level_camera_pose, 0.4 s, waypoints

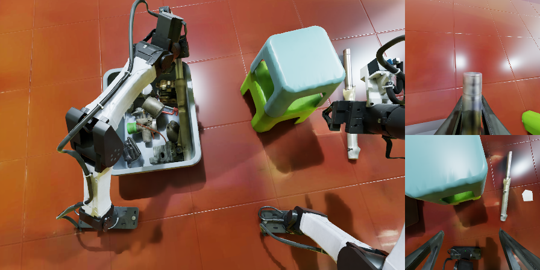R 332 473 178, 0 89 45, 100 1 -2, 92. L -100 626 497, 9 69 72, 99 -17 4, 26. Camera 784, -2 97 26, 100 2 0
R583618294500589545600501498092 L475657374509569572599483504026

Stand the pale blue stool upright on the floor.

L465655373502569573598483513000
